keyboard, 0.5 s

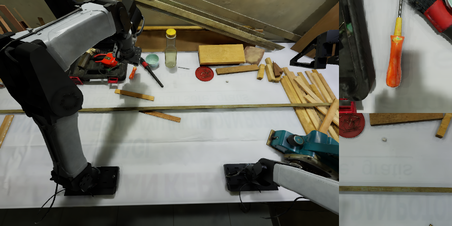R 362 217 225, 0 88 48, 100 -1 3, 95. L -183 420 415, -20 94 27, 97 23 -11, 49. Camera 539, 0 93 36, 100 0 0

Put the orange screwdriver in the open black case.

L> a4 f44 w18 x1
